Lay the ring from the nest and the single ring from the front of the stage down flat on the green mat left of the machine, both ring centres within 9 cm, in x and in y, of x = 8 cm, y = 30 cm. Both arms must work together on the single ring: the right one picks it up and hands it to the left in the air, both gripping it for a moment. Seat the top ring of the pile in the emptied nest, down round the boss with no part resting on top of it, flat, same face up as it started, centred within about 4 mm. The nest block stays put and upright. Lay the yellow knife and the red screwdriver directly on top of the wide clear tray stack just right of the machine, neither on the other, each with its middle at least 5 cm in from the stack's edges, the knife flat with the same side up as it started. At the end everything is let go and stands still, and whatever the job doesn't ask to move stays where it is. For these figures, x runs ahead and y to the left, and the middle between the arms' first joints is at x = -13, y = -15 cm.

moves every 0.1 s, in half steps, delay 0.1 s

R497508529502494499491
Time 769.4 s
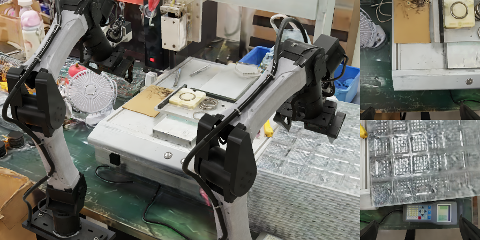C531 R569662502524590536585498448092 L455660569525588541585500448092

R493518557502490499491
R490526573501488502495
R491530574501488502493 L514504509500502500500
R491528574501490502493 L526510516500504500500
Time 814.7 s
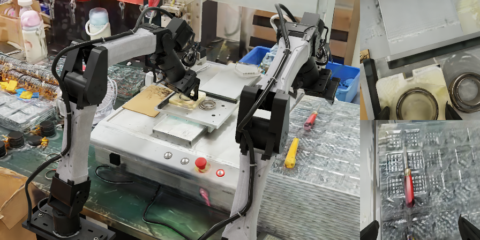C531 R583669553537585538583489445090 L503688595535587535571500429059

L470396473506500495500
L472384476508500494533
L478364484513500491533
L493388495514500488515
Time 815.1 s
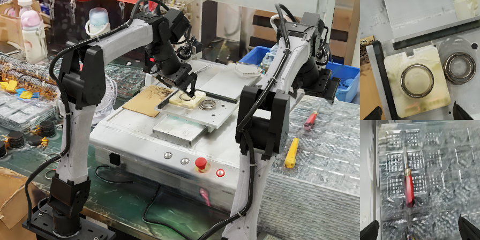C531 R583669553537585538583489445091 L498677591532589532571500429091

L496426497512500489500
L496460497506500495500
L495468496504500495500
L496466497506500495500
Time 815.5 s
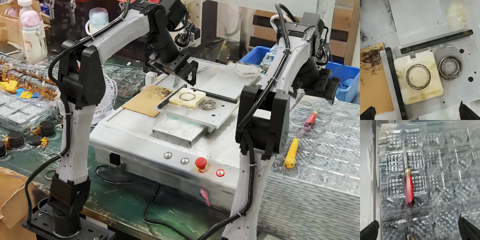C531 R583669553537585538583489445091 L498672591534588534571500429091

L496468497506500495500
L496470497506500495500
L495476496504500495500
L498480496
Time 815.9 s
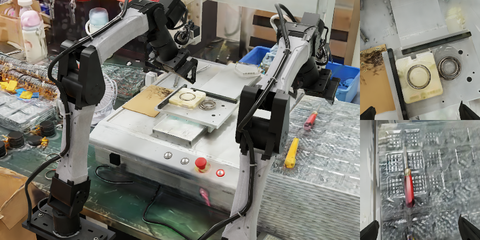C531 R583669553537585538583489445091 L498669591535587536571500429091

L498488496
hold
hold
hold
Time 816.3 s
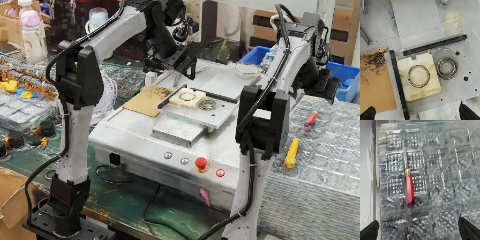C531 R583669553537585538583489445091 L498667591536586537571500429091

hold
hold
hold
hold
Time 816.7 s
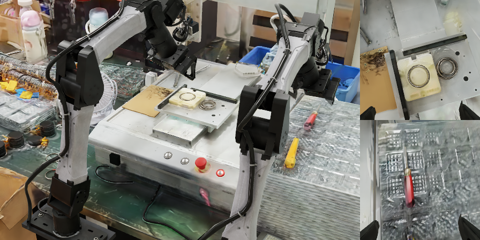C531 R583669553537585538583489445091 L498667591536586537571500429091

hold
hold
hold
hold
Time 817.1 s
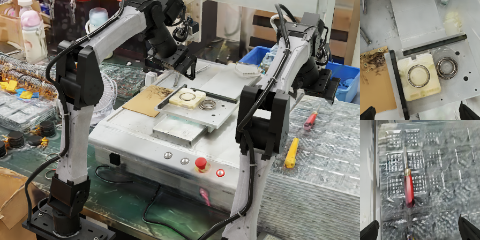C531 R583669553537585538583489445091 L498667591536586537571500429091

hold
hold
hold
hold
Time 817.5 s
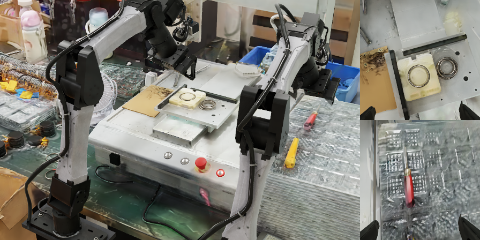C531 R583669553537585538583489445091 L498667591536586537571500429091

done
